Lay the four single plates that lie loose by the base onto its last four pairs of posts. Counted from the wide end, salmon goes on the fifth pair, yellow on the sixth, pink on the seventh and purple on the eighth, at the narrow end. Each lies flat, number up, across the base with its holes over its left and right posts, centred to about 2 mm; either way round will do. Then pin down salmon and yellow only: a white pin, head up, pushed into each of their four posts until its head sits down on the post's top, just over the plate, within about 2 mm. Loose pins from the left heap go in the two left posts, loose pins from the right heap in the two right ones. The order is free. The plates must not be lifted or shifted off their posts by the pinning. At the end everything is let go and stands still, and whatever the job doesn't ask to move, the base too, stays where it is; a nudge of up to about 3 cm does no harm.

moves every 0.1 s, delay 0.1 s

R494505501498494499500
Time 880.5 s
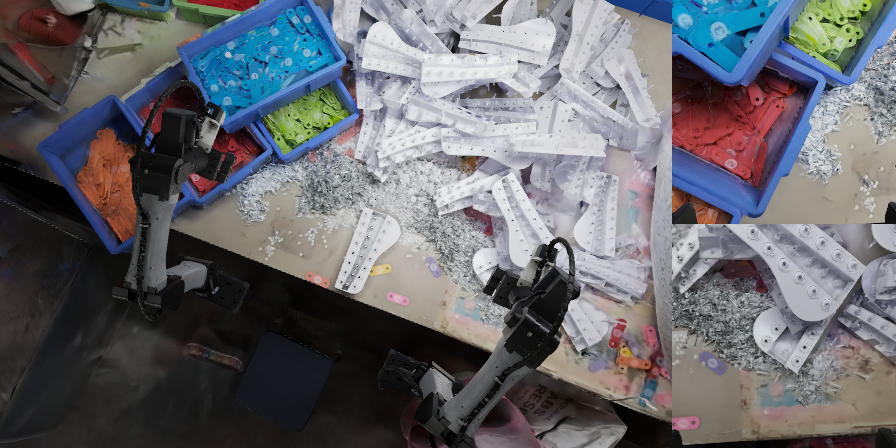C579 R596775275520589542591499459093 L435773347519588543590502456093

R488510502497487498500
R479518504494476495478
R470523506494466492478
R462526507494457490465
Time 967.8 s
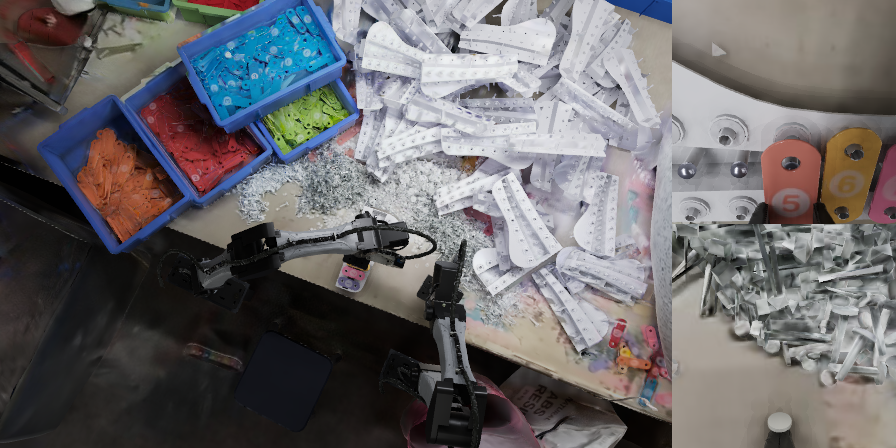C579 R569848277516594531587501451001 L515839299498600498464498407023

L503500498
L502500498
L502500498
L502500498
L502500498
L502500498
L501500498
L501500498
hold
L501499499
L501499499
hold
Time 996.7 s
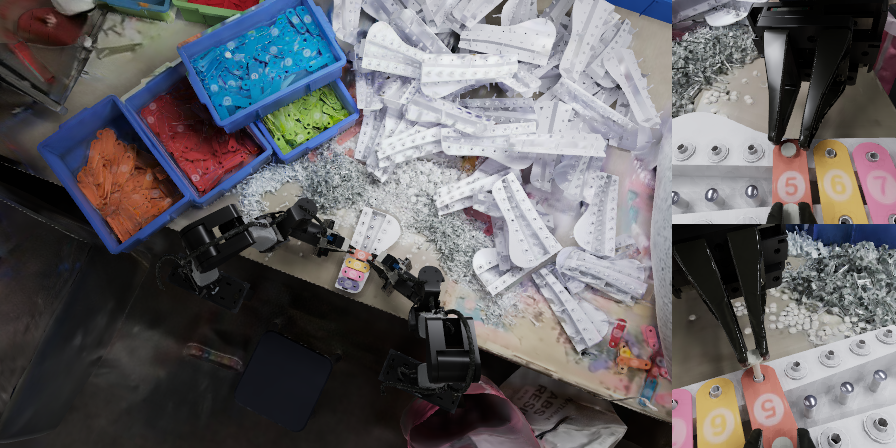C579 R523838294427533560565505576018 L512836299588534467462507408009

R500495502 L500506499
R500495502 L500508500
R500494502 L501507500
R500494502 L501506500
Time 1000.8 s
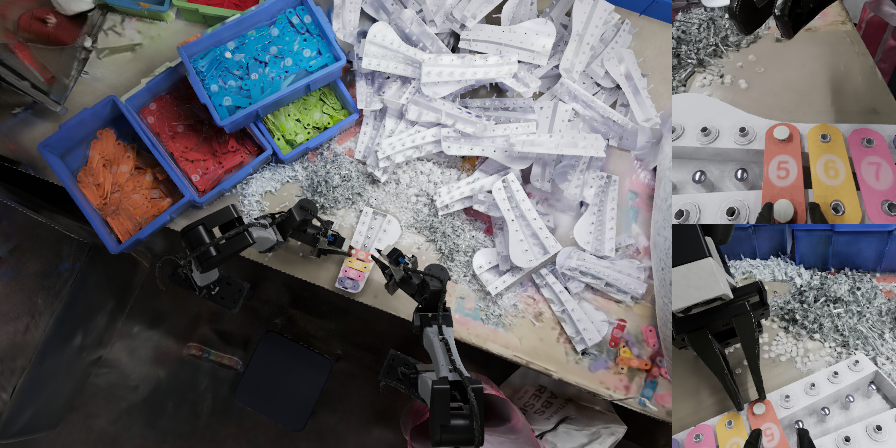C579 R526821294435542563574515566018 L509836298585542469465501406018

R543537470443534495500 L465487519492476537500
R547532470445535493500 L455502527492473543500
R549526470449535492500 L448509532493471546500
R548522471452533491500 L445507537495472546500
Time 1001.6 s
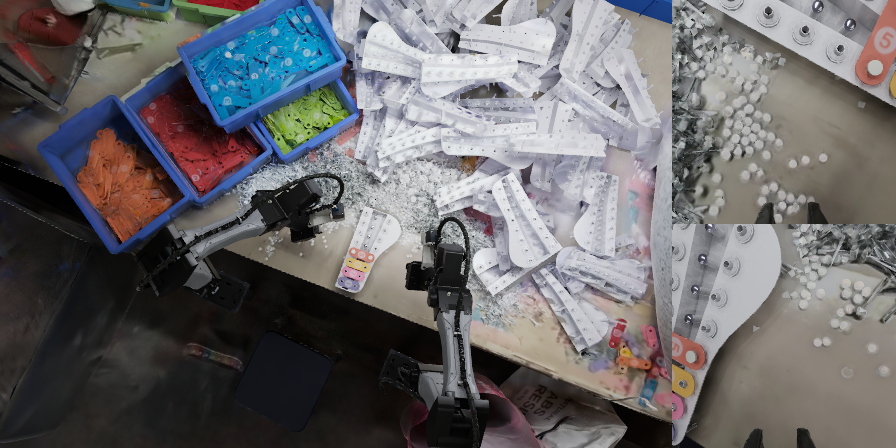C579 R551827287476592531594530486018 L487832316537593495518488402018

R546516472463524487500 L447501538499484538500
R543517477467521488500 L455502539500487532500
R540518481471518488500 L462503540502490527500
R532522483478513490500 L471508532502493519500
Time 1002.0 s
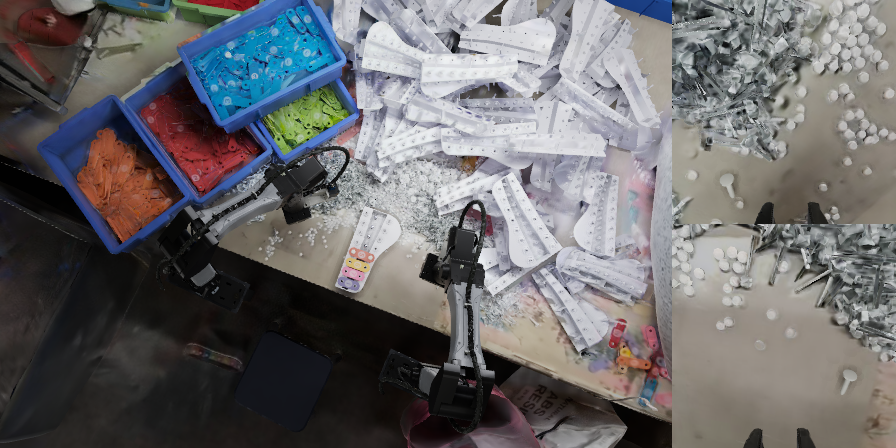C579 R563831285489599507590513459018 L474835328502600496533496406018

R525525483483509493500 L479512525503495512500
R516524484488505495500 L488512516502497506500
R511524486491503497500 L495511513502499502500
R506522487493501498500 L498510511
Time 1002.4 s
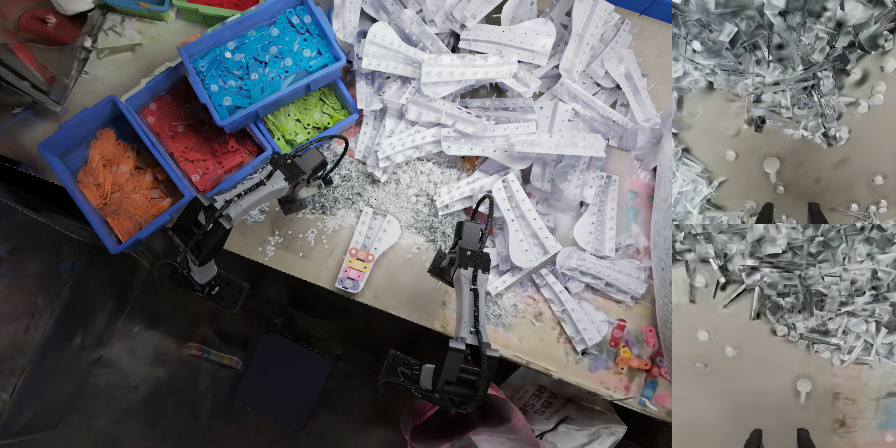C579 R569836283495600499588504452018 L469839332491600496537500407018

R504521487492501499500 L499509510
R504516488493501499500 L500505509
R504513488493501499500 L502501509
R504511488494501499500 L502499509
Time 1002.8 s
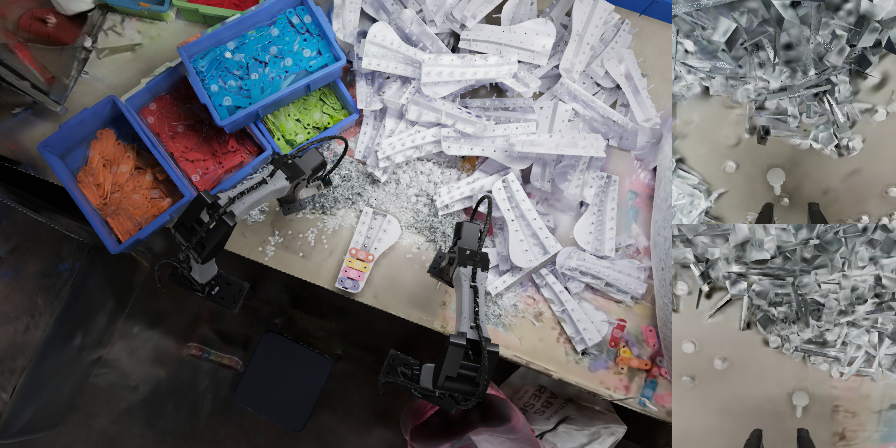C579 R569838283495600498588503452018 L469842332491599496536500407018

R503511487493501499500 L501499508
R503511486493500500500 L501499508
R503511486493500500500 L501499508
R503511486493500500500 L501499508
R502511486493500500500 L501499508
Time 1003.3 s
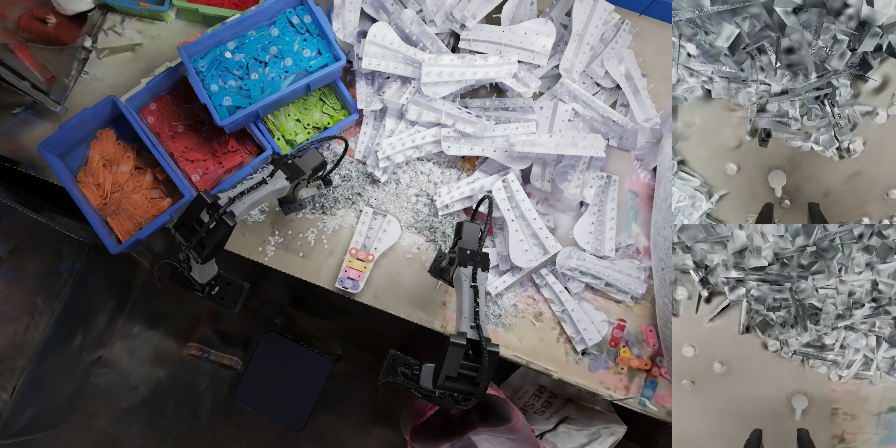C579 R569838284495600498587503452018 L469842332491599496536500407018

R502511486493500500500 L501499508
R502511486493500500500 L501499507
R502509488494500500500 L501499505
R502507490494500499500 L502498503
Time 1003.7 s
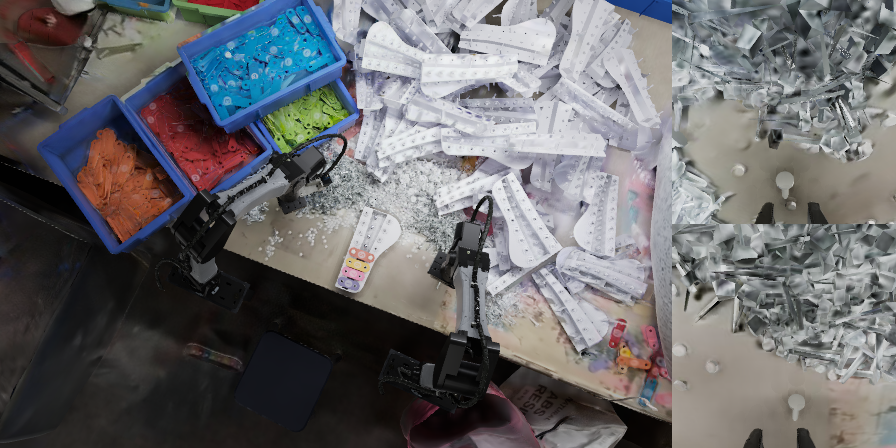C579 R569839283495600497587503451018 L469842334491600497537500407018

R501507490495500499500 L502498502
R501507490495500499500 L502498502
R501506490495500500500 L502498502
R501506491495500500500 L502498502
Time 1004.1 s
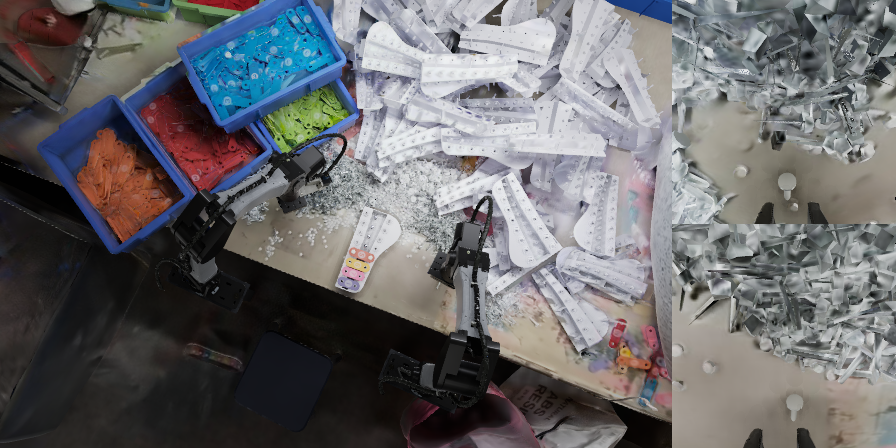C579 R570840282495600496587502451018 L469842334492600497537500407018

R501506491495500500500 L502498502
R501506491495500500500 L502498502
R501506491495500500500 L502498502
R501506491495500500500 L502498502
R501505491496500500500 L501498501
R501503492497500499500
R500501494
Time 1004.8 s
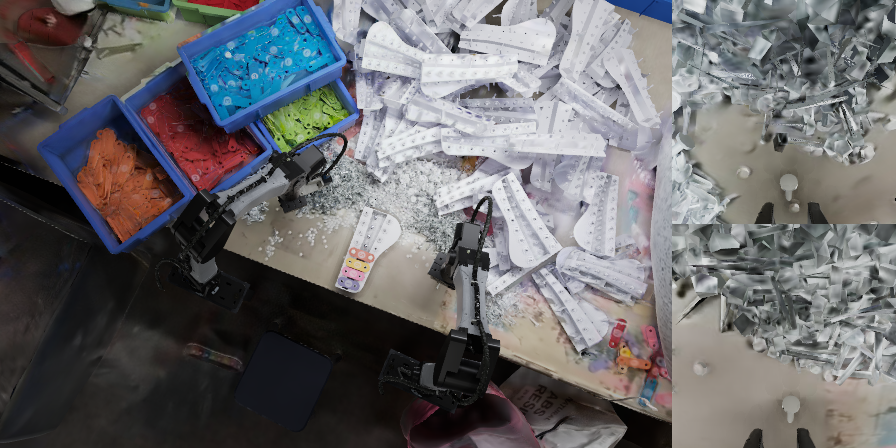C579 R570841281495600494587501451018 L469842334492600498537501407018

R500500497
R500500497
R499500497
R500502498 L499503500
R500504498 L499505501500499500500
R500505498 L498507501
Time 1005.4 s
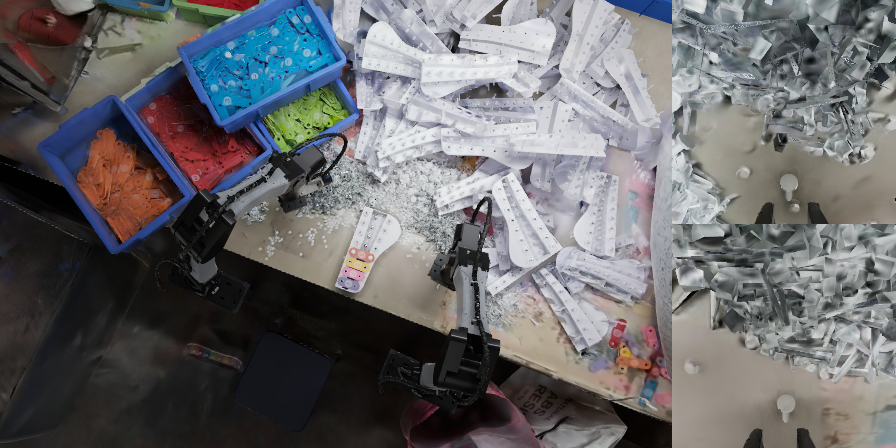C579 R570841280495600493587500451018 L469842335492600498537501407018

R501507498 L497509500
R501508499 L495512498
R502507499 L493513496499499501500
R502507500 L493514495
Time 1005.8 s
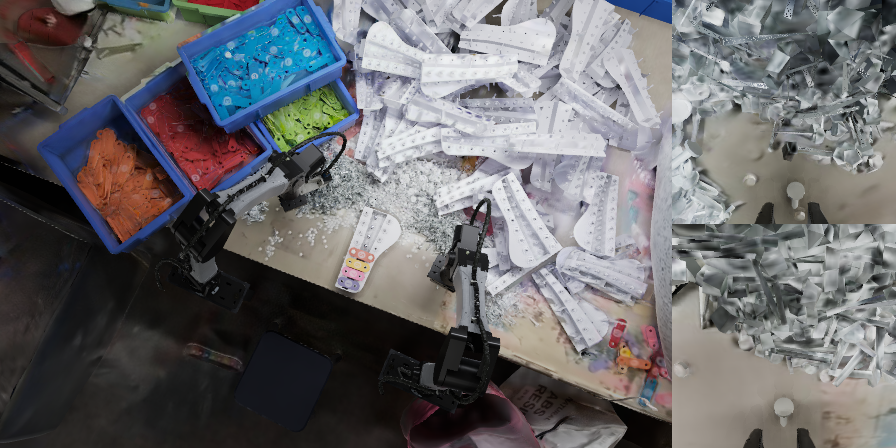C579 R570843279495600492587500451018 L469843335493600499538501407018

R502507501 L495514496
R501507502 L497512497
R501508501 L497512497
R501508501 L496511496
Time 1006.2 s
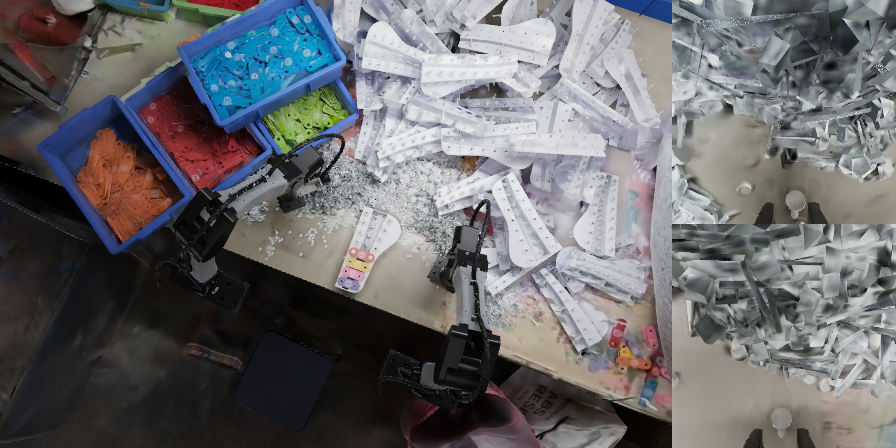C579 R570845279495600492587500450018 L469845335493600499538501408018

R501508501 L495510495
R501507501 L494509494498500502500
R501506501 L495508495
R500505500500500500500 L495507495
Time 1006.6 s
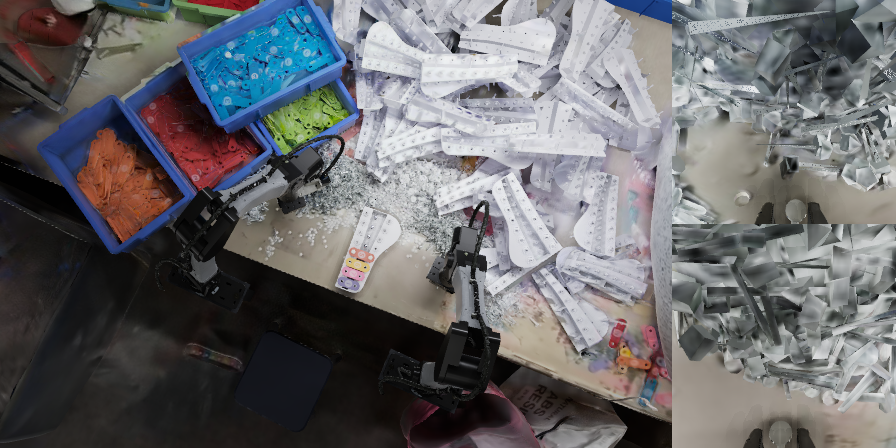C579 R570847279495600492587500450018 L468846335493600498538501408018

R500504500 L496506495
R500503500 L496506496
R500502500 L496506495
R500501501 L496505496
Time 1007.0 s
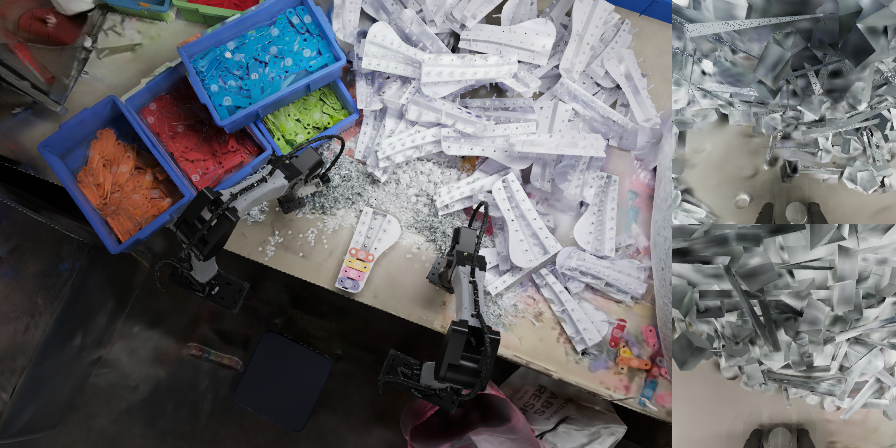C579 R570848279495600492587500450018 L468847335493600498538501408018

L496505496
L496505496
L496505496
L496505496
L496505496
L496505496
L497503497
L498502498
hold
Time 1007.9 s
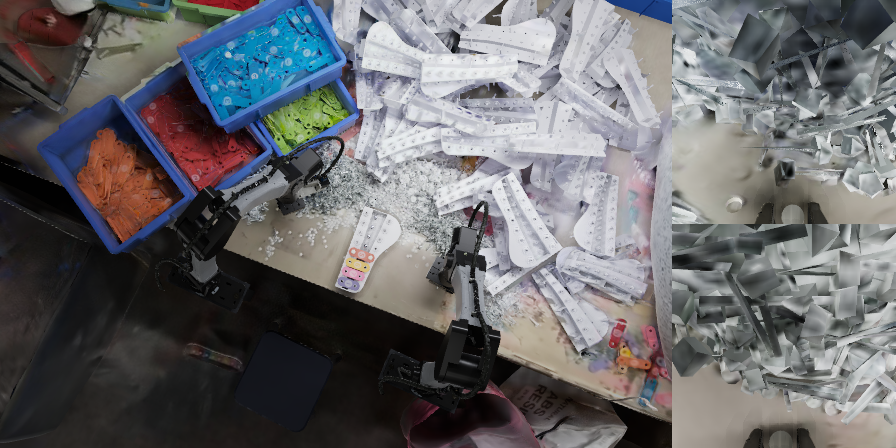C579 R570848279495600492587500450018 L467848334492600497538501408018

hold
hold
hold
R500500500500500500488 L500500500500500500489
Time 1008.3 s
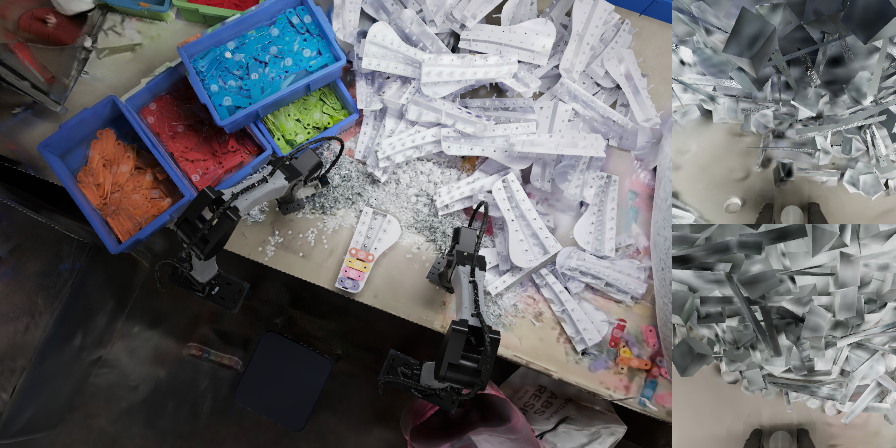C579 R570848279495600492587500450018 L467848334492600497538500408018

R500500500500500500488 L500499500500500500489
R500500500500500500495 L500499500500500500495
hold
hold
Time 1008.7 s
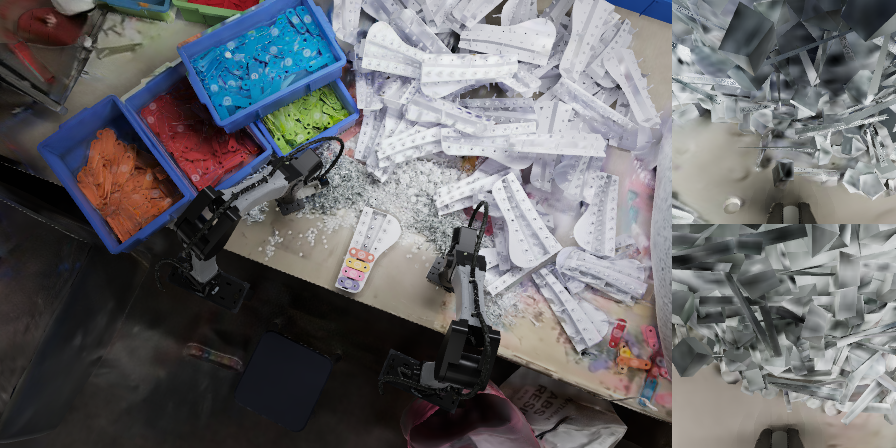C579 R570848279495600492587500450009 L467848334492600497538500408009

hold
R500492498 L501490501501500499500
R500483497501500500500 L502482502502500498500
R498471500509495503500 L506469504506501487500
R498459504518489507500 L512456507510502475500
R494455508527482510500 L521446504512506462500
R487461507530476513500 L531445498511510454500
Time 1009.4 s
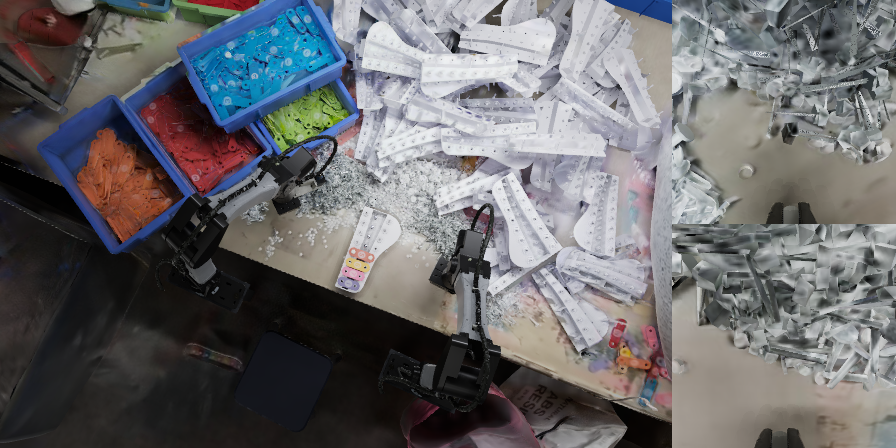C579 R571839279493600504589508456009 L466839334507600504538501408009

R475468510533470515500 L546453484510516449500
R468469516538466515500 L558459474509520445500
R461469522542463514500 L566463464508525444500
R457468524545463512500 L572462461509527443500
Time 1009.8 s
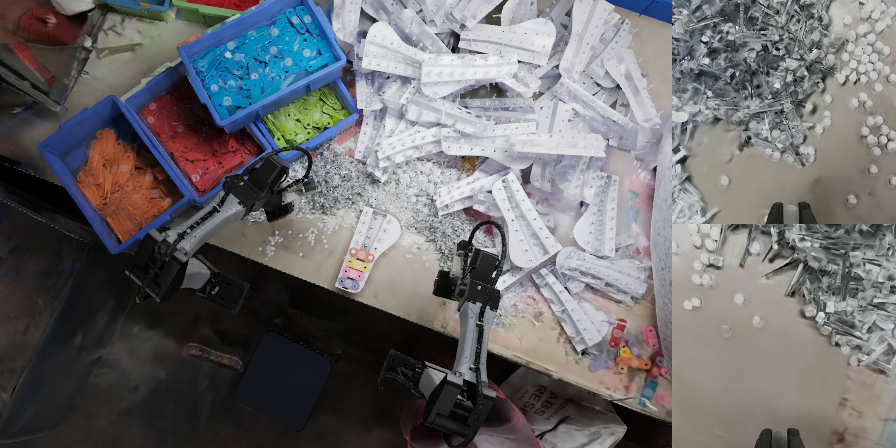C579 R565832279475593528595530486009 L475832327550586506526492404009

R453471525545463510500 L574459457510529444500
R452473524545464509500 L573455455511530445500
R451473524545465508500 L568453453509529448500
R449472524546466507500 L564454452508528452500
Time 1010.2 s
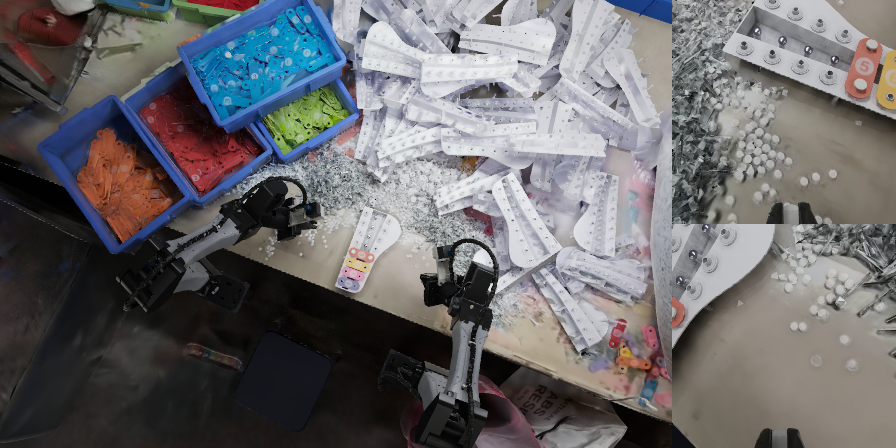C579 R552830282455576547589536527009 L492830312582557491496491401009

R449469523546467506500 L556463453505526459500
R451466523546469505500 L548469455503524465500
R451466521544471505500 L537475465503517472500
R451468517542472505500 L528479472503512478500
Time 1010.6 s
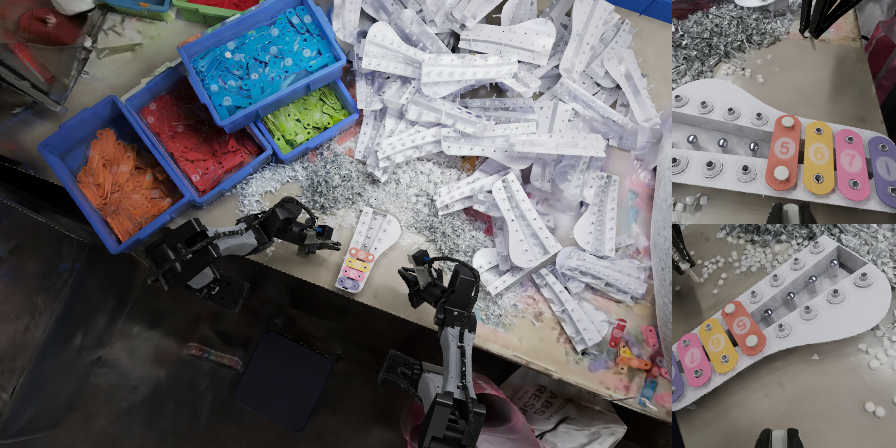C579 R538828286437555554574524562009 L506831298589535471472493404009

R454474513537475505500 L518484481503507483500
R458477510533477505500 L511490488502505487500
R465483508526483505500 L506493492501503491500
R469489506520488504500 L505494493501503493500
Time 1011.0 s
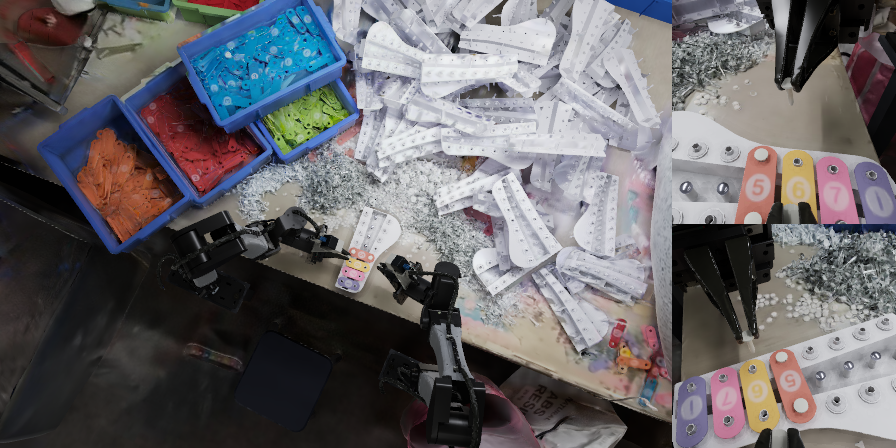C579 R525828288424540550558510581009 L509833294590529468468496405009

R478495504514492504500 L505489493501503493500
R486497503510496503500 L505488493501503493500
R493497504508498503500 L504488494501503494500
R494496502507498502500 L503489494501503495500
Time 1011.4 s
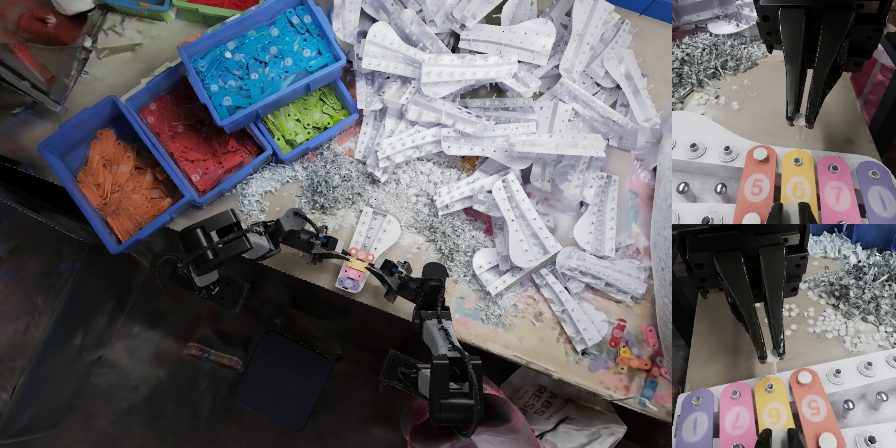C579 R521831288420537548554507584009 L509833294591527468468497405009

R495493503506498502500 L503490494500503495500
R496491503506498501500 L503490494500503495500
R496490503506498501500 L503490494500503495500
R496491502505498501500 L503490494500503495500
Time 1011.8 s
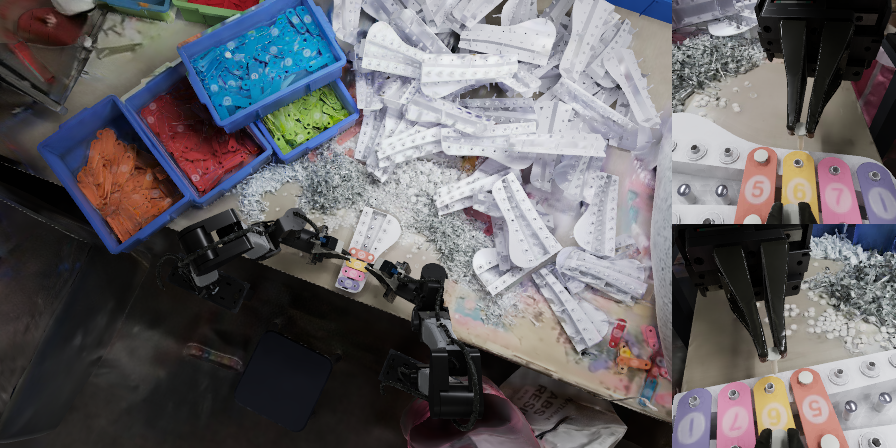C579 R521832288420536549554506584009 L509833294591527468468497405009

R496491502505498501500 L503490494500503495500
R496492501505498501500 L502491494500503496500
R496492501504498501500 L502493493500503497500
R496492501504498501500 L502493494500503497500
